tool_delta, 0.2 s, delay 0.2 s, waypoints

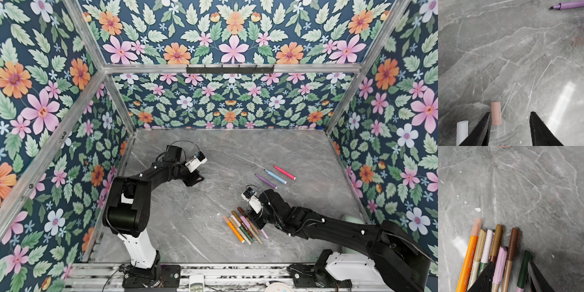R 119 825 333, -50 75 43, 69 5 72, 42. L -98 826 502, 59 74 32, 56 -9 -83, 41. Camera 903, -1 77 64, 100 1 0

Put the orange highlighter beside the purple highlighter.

R494447492490503512499 L514520501489504510501
